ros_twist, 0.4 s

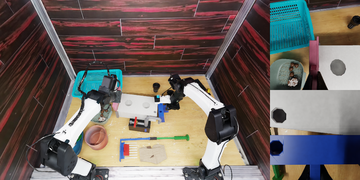R 347 -143 125, 0 28 -96, 100 -5 -1, 12. L 382 171 221, 65 -12 -75, -17 -99 1, 10. Camera -117 52 882, 63 0 -78, -1 -100 -1

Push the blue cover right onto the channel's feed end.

right_twist: {linear: {x: -0.001, y: 0.025, z: -0.010}, angular: {x: 0.28, y: -0.06, z: -0.13}}
right_gripper: {position: 0.000}
left_twist: {linear: {x: -0.003, y: -0.027, z: -0.008}, angular: {x: 0.00, y: 0.04, z: 0.01}}
left_gripper: {position: 0.000}
